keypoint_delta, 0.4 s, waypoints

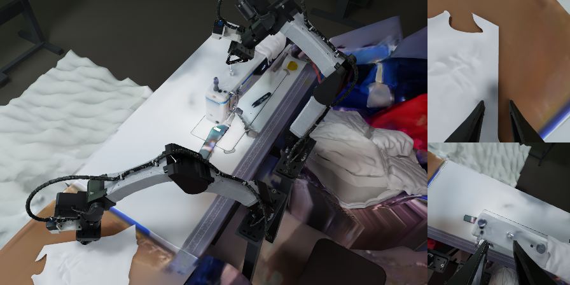R 54 762 936, -54 82 19, 15 -13 98, 42. L -391 1058 458, -38 92 -7, -17 1 99, 40. Camera 1097, 0 79 61, 100 0 0

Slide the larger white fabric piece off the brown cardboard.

R500500500501500504500501495 L498522494497498496494499505
